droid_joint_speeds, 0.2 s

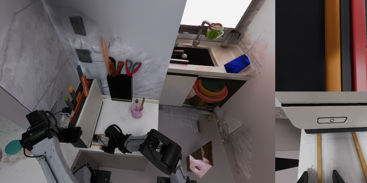R joints 62 116 56 12 -19 -21, 173 210 14, 1 72 -69, 100 -1 1, 37. L joints 46 55 62 -79 19 40, 164 320 214, 44 -1 -90, 3 -100 2, 80. Camera -50 -3 851, 62 3 -78, 9 -100 3

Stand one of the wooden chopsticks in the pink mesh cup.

[0.00, 0.00, 0.00, 0.00, 0.00, 0.00, 0.60, -0.08, 0.05, 0.12, -0.01, -0.01, -0.08, 0.59]
